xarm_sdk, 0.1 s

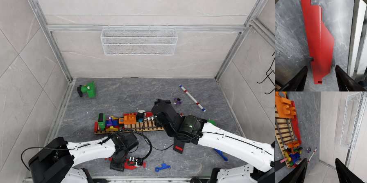R 287 -35 286, 86 17 -49, 49 4 87, 64. L 118 146 24, 2 0 -100, -98 20 -2, 65. Camera -120 65 888, 64 -1 -77, 0 -100 1
right.set_servo_cartesian([287.1, -35.5, 285.9, 119.3, -2.8, 99.7])
right.set_gripper_position(579)
left.set_servo_cartesian([117.9, 145.8, 24.5, -179.0, 0.0, -101.8])
left.set_gripper_position(586)

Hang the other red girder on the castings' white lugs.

right.set_servo_cartesian([287.1, -35.4, 285.9, 119.2, -2.8, 99.7])
right.set_gripper_position(586)
left.set_servo_cartesian([120.0, 144.4, 15.4, -178.7, -0.5, -101.3])
left.set_gripper_position(593)
